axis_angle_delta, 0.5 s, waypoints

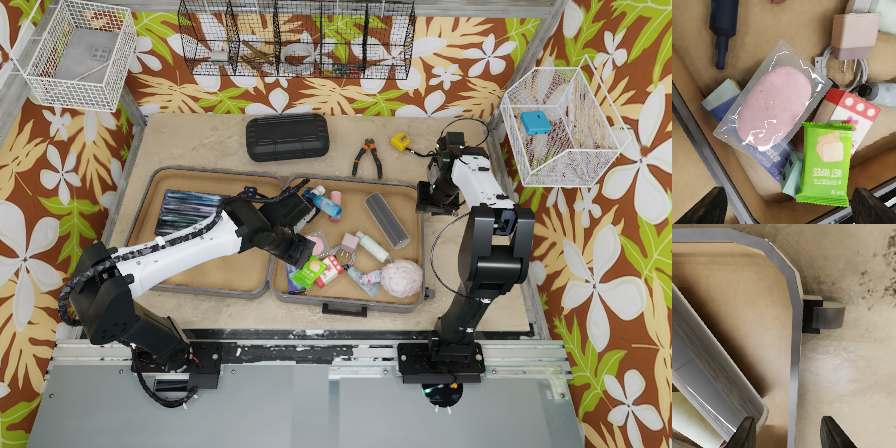R 357 -295 97, 9 13 -99, -7 -99 -14, 40. L 224 38 137, 23 -25 -94, -52 -85 10, 76. Camera -150 -43 958, 47 -2 -88, 0 -100 2

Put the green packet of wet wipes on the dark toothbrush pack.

right position: -0.4 0.1 0.2; rotation: 0.44 0.83 -0.33 1.8; gripper: 4.0
left position: -2.9 -3.4 0.0; rotation: 0.79 0.55 -0.28 15.2; gripper: 7.0
